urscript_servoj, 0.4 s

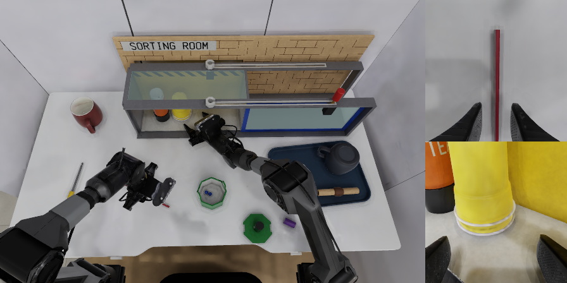R joints 36 138 -83 -8 -34 6, 502 55 29, 75 60 -28, 62 -78 -2, 75. L joints -26 87 -51 2 56 89, 231 195 61, 1 0 -100, -89 45 -1, 25. Camera 2 2 868, 45 -1 -89, 0 -100 1
servoj([0.6201, 2.4098, -1.4456, -0.1387, -0.6006, 0.0997]) # right
rq_move(64) # right
servoj([-0.4565, 1.5171, -0.8825, 0.0305, 0.9830, 1.5593]) # left
rq_move(192) # left

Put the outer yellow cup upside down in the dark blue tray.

servoj([0.6330, 2.3963, -1.4819, -0.1456, -0.5948, 0.0998]) # right
rq_move(63) # right
rq_move(188) # left
